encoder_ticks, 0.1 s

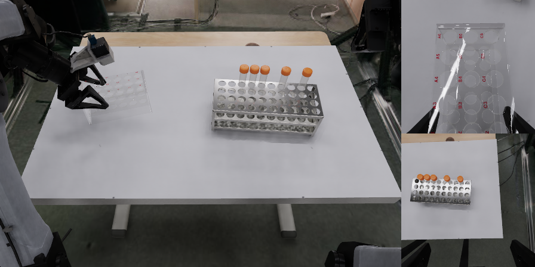R joints -12 76 98 -83 -6 -10, 276 -270 311, 49 2 -87, 0 -100 -2, 95. L joints 14 123 95 -63 38 90, 417 229 66, 13 -60 -79, -97 -25 3, 78. Camera -61 3 570, 58 -1 -82, -1 -100 0
1910,2912,3165,1099,1974,1929,95,2211,3451,3127,1333,2479,3068,78

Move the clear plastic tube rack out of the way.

1910,2912,3165,1099,1974,1929,95,2193,3402,3180,1288,2478,2983,64
